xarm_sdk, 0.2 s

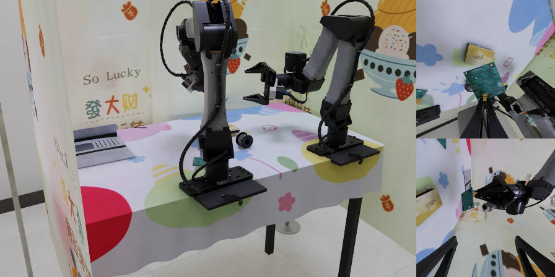R 261 -65 169, 28 96 -2, -10 5 99, 93. L 250 56 144, -9 -51 -86, 31 -83 46, 7. Camera -823 785 523, 78 -50 -37, -54 -84 0
right.set_servo_cartesian([261.1, -64.9, 169.5, 91.0, 6.3, 163.9])
right.set_gripper_position(845)
left.set_servo_cartesian([250.5, 56.4, 143.7, 151.9, 13.3, 13.4])
left.set_gripper_position(63)

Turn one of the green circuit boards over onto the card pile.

right.set_servo_cartesian([259.1, -65.1, 170.5, 91.1, 6.2, 164.6])
right.set_gripper_position(850)
left.set_servo_cartesian([252.2, 32.8, 172.1, 144.4, 27.4, 16.3])
left.set_gripper_position(0)
